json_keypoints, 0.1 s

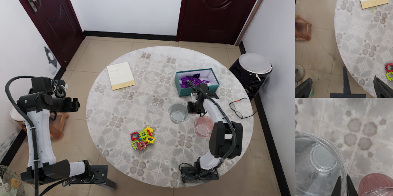R 343 -302 110, 26 12 -96, -5 -99 -14, 6. L 271 356 319, 47 -1 -88, 3 -100 3, 92. Camera -136 -34 980, 56 0 -83, -2 -100 -2
{"right": {"points": [311.6, -317.2, 224.6, 343.4, -289.2, 111.5, 342.2, -315.2, 107.8]}, "left": {"points": [214.6, 357.5, 424.6, 272.8, 300.0, 320.5, 269.9, 411.8, 317.3]}}

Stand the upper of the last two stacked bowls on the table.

{"right": {"points": [316.0, -317.6, 260.5, 353.4, -292.9, 148.7, 352.6, -312.7, 145.9]}, "left": {"points": [214.6, 357.5, 424.8, 272.9, 300.1, 320.7, 270.1, 411.8, 317.5]}}
